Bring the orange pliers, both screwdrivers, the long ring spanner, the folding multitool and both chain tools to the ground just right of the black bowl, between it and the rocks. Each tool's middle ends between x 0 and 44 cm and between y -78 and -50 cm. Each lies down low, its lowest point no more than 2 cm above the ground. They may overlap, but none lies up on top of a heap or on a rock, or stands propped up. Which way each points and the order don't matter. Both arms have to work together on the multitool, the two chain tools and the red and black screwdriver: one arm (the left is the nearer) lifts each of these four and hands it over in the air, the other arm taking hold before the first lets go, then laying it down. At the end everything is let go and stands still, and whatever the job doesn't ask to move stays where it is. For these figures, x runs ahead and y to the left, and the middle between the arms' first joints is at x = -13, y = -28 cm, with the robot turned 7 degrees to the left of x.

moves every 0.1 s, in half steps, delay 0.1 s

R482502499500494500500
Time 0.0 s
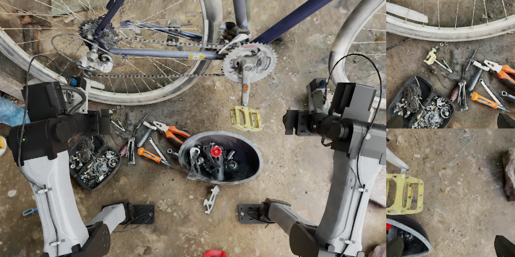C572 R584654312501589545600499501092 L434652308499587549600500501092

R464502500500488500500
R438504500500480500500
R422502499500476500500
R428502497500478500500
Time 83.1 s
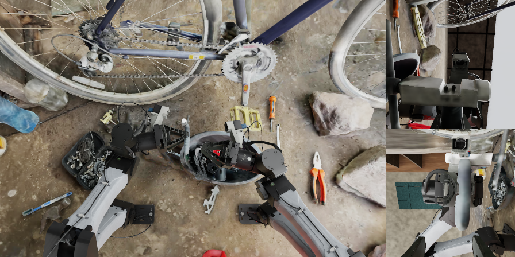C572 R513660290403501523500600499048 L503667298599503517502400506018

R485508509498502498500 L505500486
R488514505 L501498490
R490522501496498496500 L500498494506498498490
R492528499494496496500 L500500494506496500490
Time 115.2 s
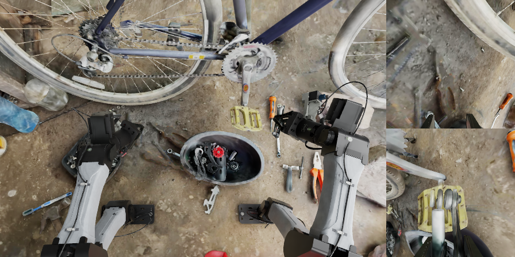C572 R577669318461576551582554482031 L458694311530580551554441560030

R555550520488492477490 L442518508487484523500
R552552525490492477490 L442516506487484523495
R552552533490490475490 L438516506486484525495
R563560544490490473490 L432518508484482529500
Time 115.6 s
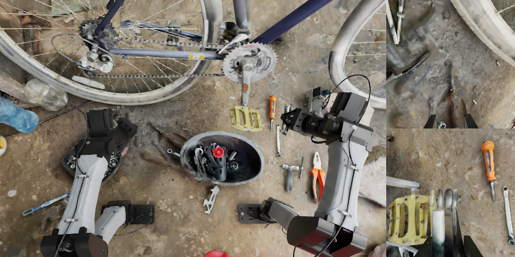C572 R585675322469582547588543482031 L451696313519586548557451566026

R552556533491492479490 L442516506486484525500
R544562533488490477490 L440514506486484525500
R539566540486488475490 L434512508484484527500
R539576550484488473490 L428512509482482531500
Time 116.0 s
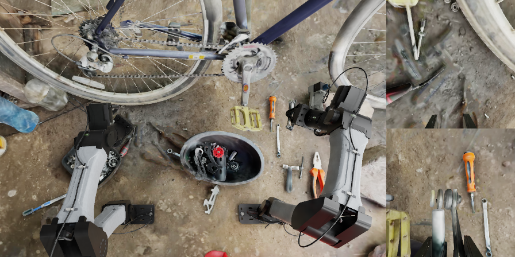C572 R593682328478587545593532484031 L445697315507590542559462571026

R539584548482488473490 L426514509480482533500
R533584548484488473490 L426512509480482533500
R533584548484488473490 L424512509480484533500
R522564533487490479490 L438508504486486527500
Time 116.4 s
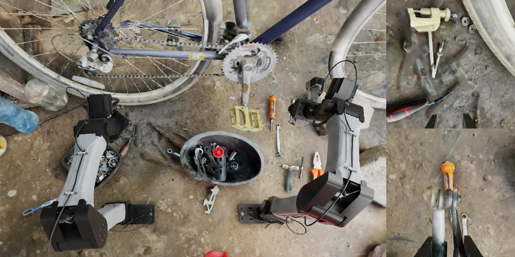C572 R600693337488591539597519485031 L438699318492594534560477577026

R518568531485492479490 L440510504486486527500
R517572539487492479490 L440512504484486527500
R519586547486492477490 L436516506482486529500
R512576527485492483490 L446514500485488523500
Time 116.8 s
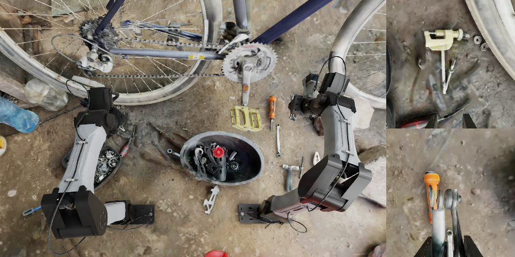C572 R604702344497593537599509487031 L433700321481594528560489579026

R509580521485494483490 L451534493487488521500
R510580531489492481490 L453554489485490517500
R506580530487492481490 L457560487485490515500
R498596502481496487490 L468564476483492509500
